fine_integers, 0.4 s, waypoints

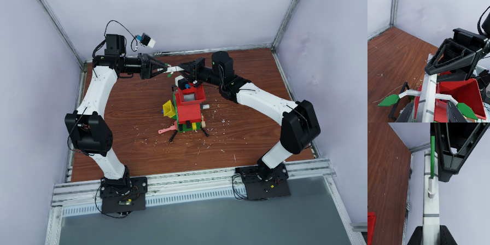R 379 14 293, 58 78 -22, 36 -1 93, 16. L 374 89 315, 13 -94 -31, -90 -24 36, 33. Camera -199 45 936, 46 -2 -89, -9 -100 -2
37948,1380,29307,10415,20510,18197,1588,37391,8902,31498,17219,-10000,8811,3281

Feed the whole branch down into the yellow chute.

37376,2821,34055,10783,17018,20015,0,37037,8491,30942,17338,-9900,8457,3306
